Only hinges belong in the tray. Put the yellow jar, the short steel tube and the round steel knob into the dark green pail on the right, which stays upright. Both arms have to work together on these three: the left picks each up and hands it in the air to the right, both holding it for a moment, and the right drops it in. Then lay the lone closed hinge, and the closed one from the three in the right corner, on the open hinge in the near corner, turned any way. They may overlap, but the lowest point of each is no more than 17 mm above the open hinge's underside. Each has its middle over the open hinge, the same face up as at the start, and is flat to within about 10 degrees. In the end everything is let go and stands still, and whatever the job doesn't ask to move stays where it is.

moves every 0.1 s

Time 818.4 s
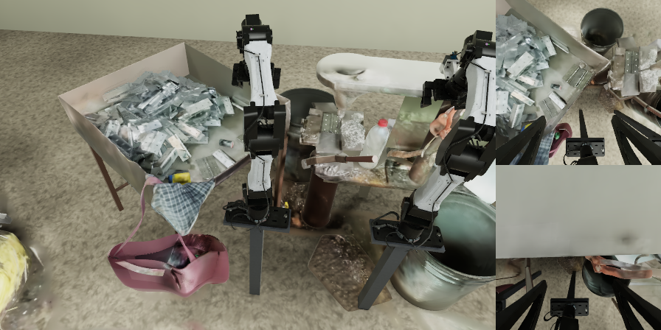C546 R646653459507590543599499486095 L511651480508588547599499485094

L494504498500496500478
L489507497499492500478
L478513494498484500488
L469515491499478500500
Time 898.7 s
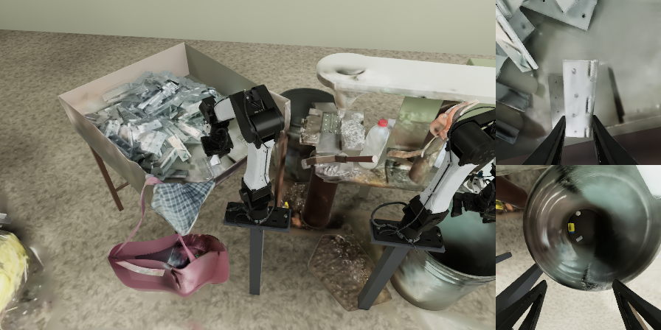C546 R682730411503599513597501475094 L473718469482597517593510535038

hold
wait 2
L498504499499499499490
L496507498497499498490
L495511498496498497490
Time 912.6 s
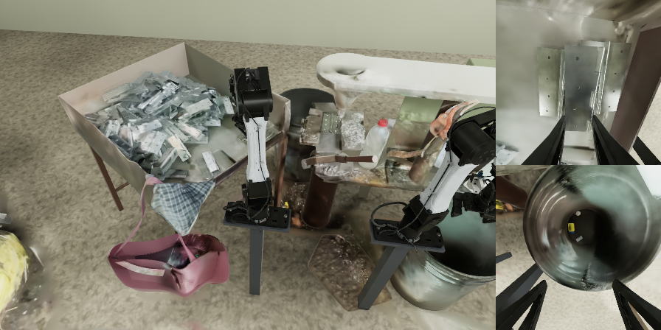C546 R682730411503599514597501475094 L505717498515599508575494434038

L476467480508484501490
L470480474504479500490
L479491479501483499490
L480497476500482499490
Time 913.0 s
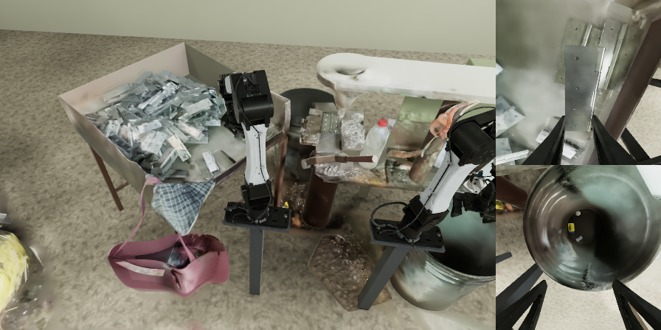C546 R682730411503599514597501475094 L496712492512598514585497448038

L479496475500480499490
L483494479501483500490
L480493479502481500490
L480495476502480500490
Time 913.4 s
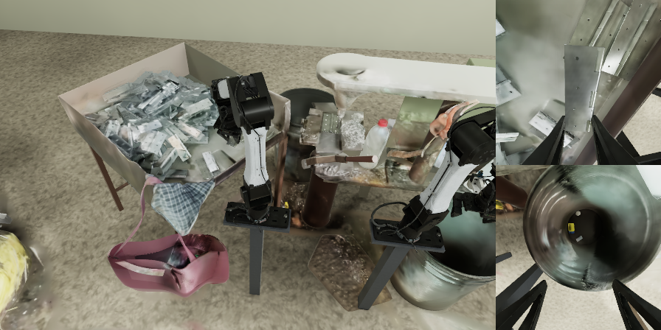C546 R682730411503599514597501475094 L489712484510599513593495465038

L485496479502484500490
L481496478502482501490
L480497478502480501490
L484497481502484501490
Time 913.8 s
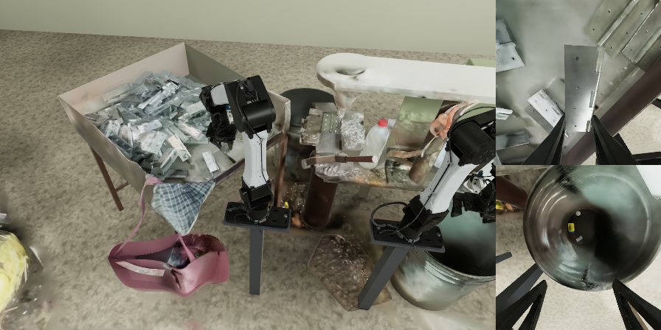C546 R682730411503599514597501475094 L483713477508599512598494480038

L481497478502482501490
L480498477502480501490
L476499470502476501490
L475500469502475502490
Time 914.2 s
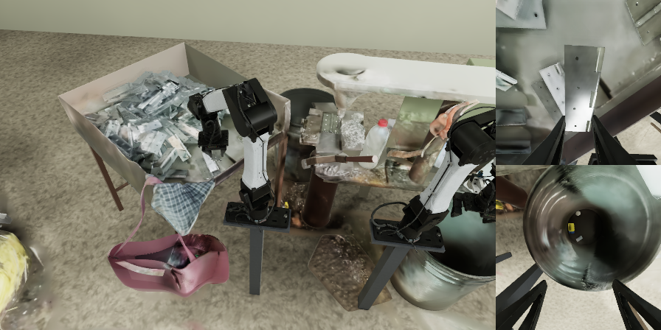C546 R682730411503599514597501475094 L475714467505599512600494505038

L484498480503482503490
L487499484503485503490
L488500487503486503490
L487502485503486503490
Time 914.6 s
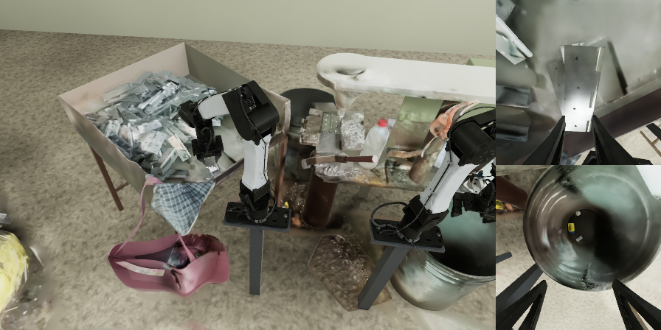C546 R682730411503599514597501475094 L470716461503599511598495521038

L488501487502488503490
L493499492503491503490
L494500496503493503490
L496502497503495503490
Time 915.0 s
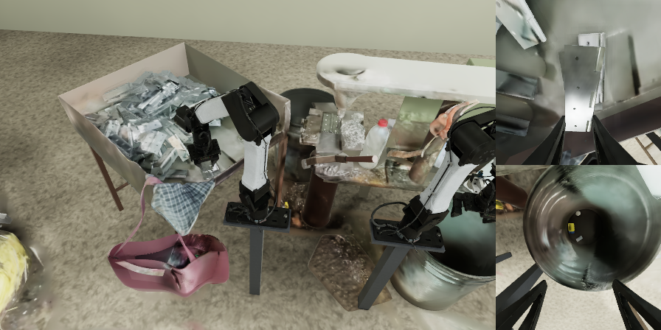C546 R682730411503599514597501475094 L467717457501599511596496529038

L496503497503495502490
L496503497503495502490
L496504497503495502490
L497505497502495502490
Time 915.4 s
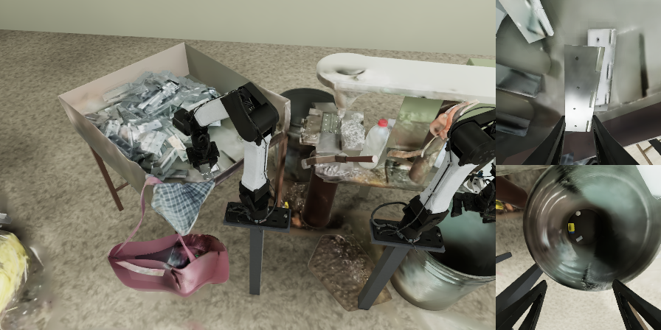C546 R682730411503599514597501475094 L466719456500599512594496533038

L499504498502496502490
L499502500502497502490
L500500500502498502490
L500500501502498502490
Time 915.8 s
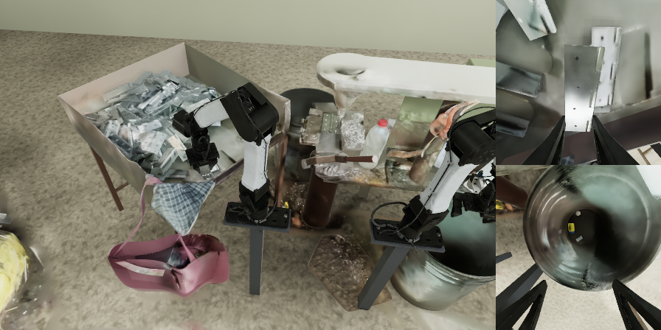C546 R682730411503599514597501475094 L466719455499599512594497534038

hold
hold
hold
L499496501
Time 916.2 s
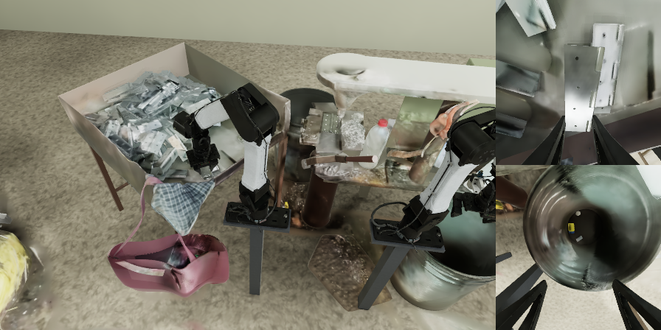C546 R682730411503599514597501475094 L466720455499599512593497535038

L499496502
L500498501
hold
hold
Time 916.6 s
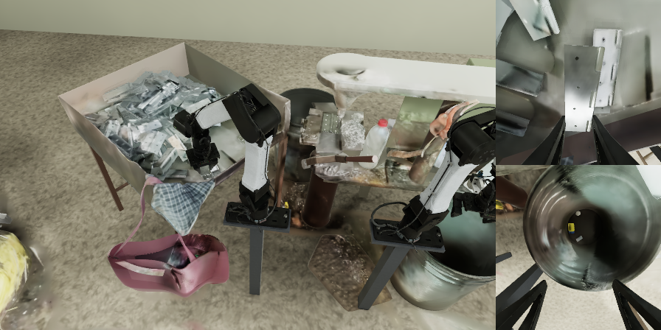C546 R682730411503599514597501475094 L466719455497599513593498536038

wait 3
L499504501499498498490
L497507501498496497490
L496510501497494496490
L496511502497495495490
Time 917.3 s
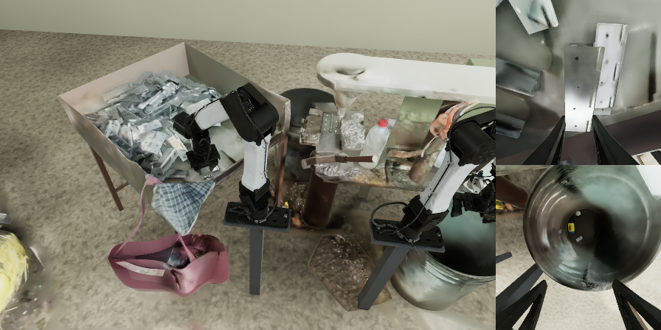C546 R682730411503599514597501475094 L466722455500599511592496539038

L494510503497495496490
L493507504498496497490
L492507504498496497490
L493505503498497498490
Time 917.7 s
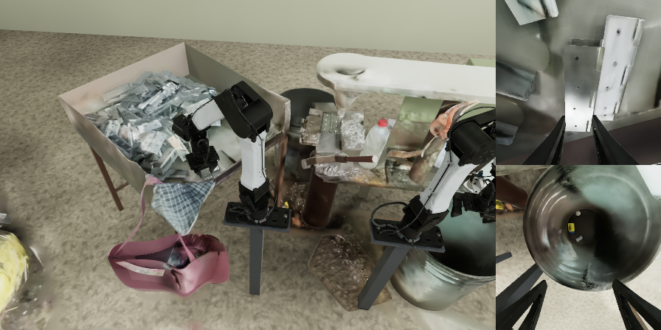C546 R682730411503599514597501475094 L466724455503600508591494542038

L494503502
L496503501
L496503500
L496503500499499499514
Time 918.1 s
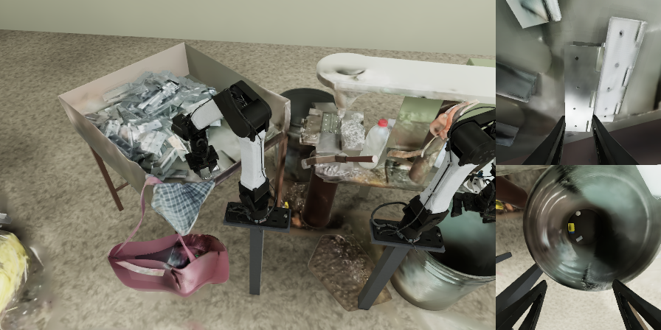C546 R682730411503599514597501475094 L465724456503600508590494542038

L496503500499499499506
L497503500499499499505
L499503499
L500502498
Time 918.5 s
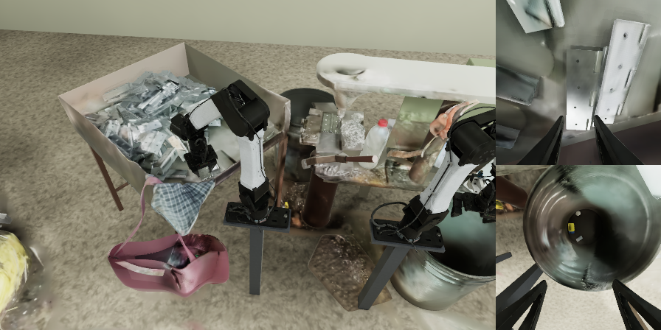C546 R682730411503599514597501475094 L465724456504600509590493543044

L500502498
L501502498
L501502498
L501502498
L501502498
L501502498
L501502498
L501502498
L501502498
L501502498
L500495498
L501489498
L500477498
L501465500
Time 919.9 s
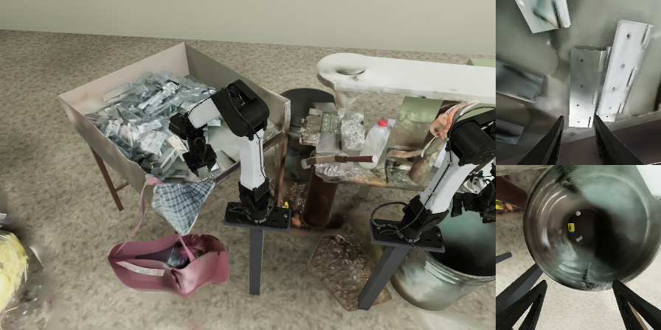C546 R682730411503599514597501475094 L463722456503600507590494544044

L502456500501501500517
L505452499501501500517
L507458497501501499509
L509465495
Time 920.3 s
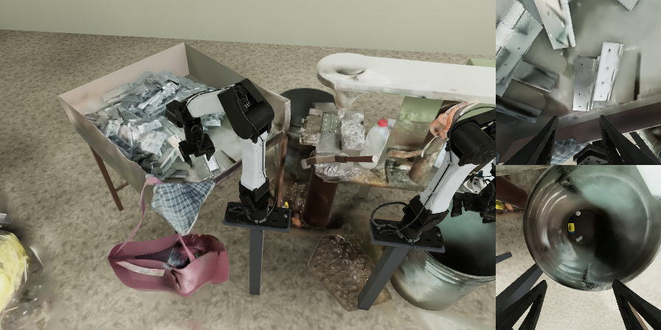C546 R682730411503599514597501475094 L462711457501600508590495544060

L510477495
L510484496
L508488497
L506488499
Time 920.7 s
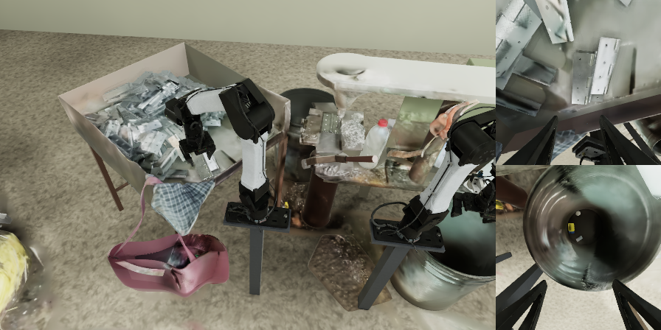C546 R682730411503599514597501475094 L463709456504600506590494544060

L505488500
L504488501
L504490501
L503494502
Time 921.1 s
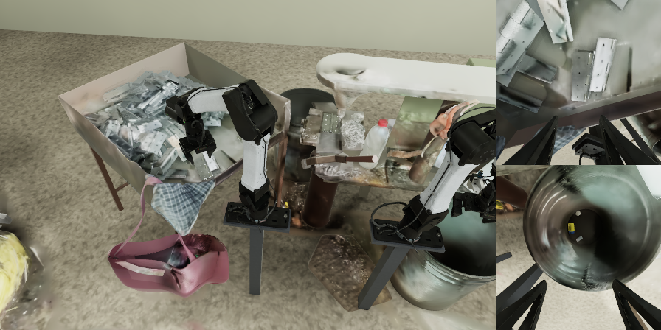C546 R682730411503599514597501475094 L463706456503600508590494544060

L503498502
L502500502
hold
hold
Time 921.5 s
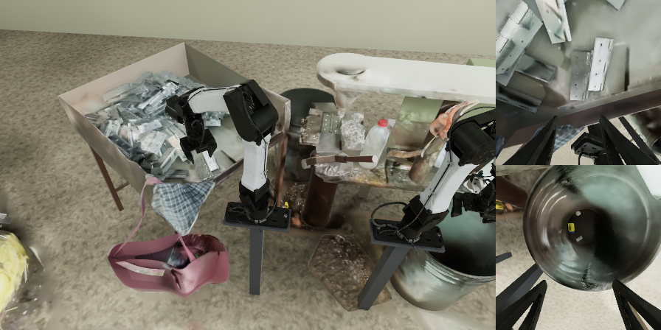C546 R682730411503599514597501475094 L464706456503600508590493544060

hold
hold
hold
hold
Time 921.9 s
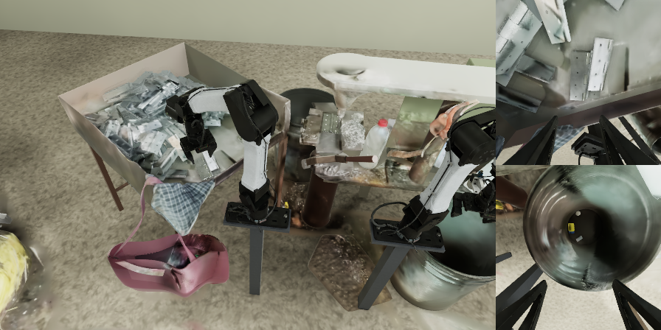C546 R682730411503599514597501475094 L464706456504600508590493543060

hold
hold
hold
hold
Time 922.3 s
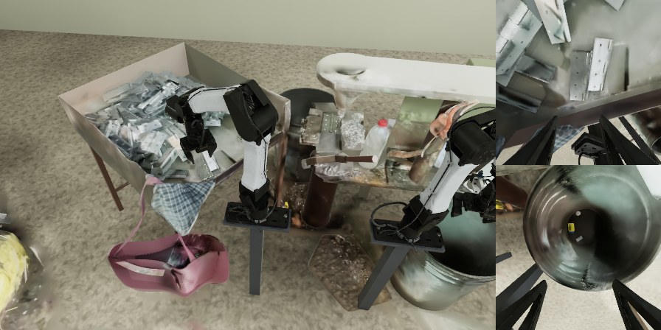C546 R682730411503599514597501475094 L464706456504600508590493543060

hold
hold
hold
hold
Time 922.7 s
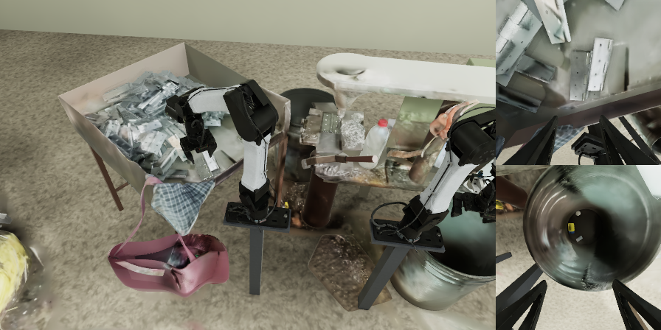C546 R682730411503599514597501475094 L464706456504600508590493543060

done
